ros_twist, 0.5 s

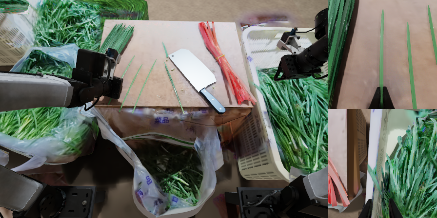R 385 -385 65, 13 8 -99, 13 -99 -6, 26. L 386 181 14, 59 -19 -79, -31 -95 0, 5. Camera 40 11 561, 41 0 -91, 1 -100 0

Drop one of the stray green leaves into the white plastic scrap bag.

right_twist: {linear: {x: -0.005, y: 0.096, z: 0.000}, angular: {x: 0.03, y: -0.13, z: 0.05}}
right_gripper: {position: 0.026}
left_twist: {linear: {x: -0.034, y: 0.007, z: 0.116}, angular: {x: 0.00, y: 0.00, z: 0.00}}
left_gripper: {position: 0.003}
